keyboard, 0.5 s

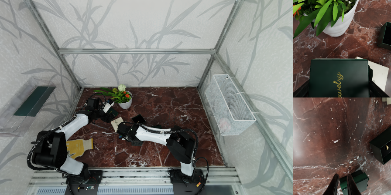R -48 839 337, 8 93 36, 2 -36 93, 17. L -266 795 497, 35 77 53, 80 5 -60, 85. Camera 905, 0 77 63, 100 0 0

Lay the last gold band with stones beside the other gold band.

R> d4 f2 w66 k9 q10 l1 L> x3
